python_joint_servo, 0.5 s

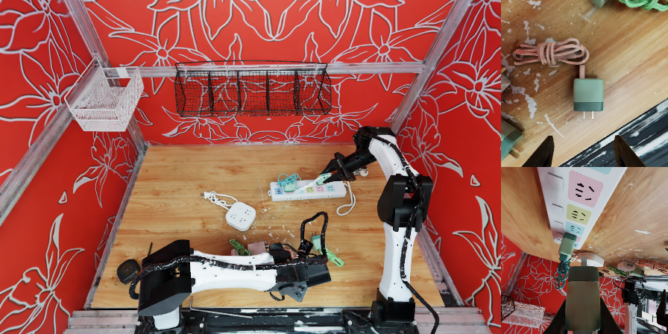R joints -1 134 125 -87 -46 63, 439 -202 146, -3 72 -69, -94 -26 -23, 26. L joints -77 100 70 -47 -13 -44, 104 -47 84, 27 -18 -94, -56 -83 0, 57. Camera -134 63 880, 65 1 -76, -1 -100 -1
right.servo_j([-0.022, 2.340, 2.179, -1.515, -0.805, 1.108])
right.gripper.move(0.026)
left.servo_j([-1.337, 1.752, 1.230, -0.814, -0.229, -0.760])
left.gripper.move(0.057)

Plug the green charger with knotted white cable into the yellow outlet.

right.servo_j([0.057, 2.481, 2.353, -1.466, -0.653, 1.540])
right.gripper.move(0.000)
left.servo_j([-1.335, 1.761, 1.217, -0.765, -0.263, -0.759])
left.gripper.move(0.058)
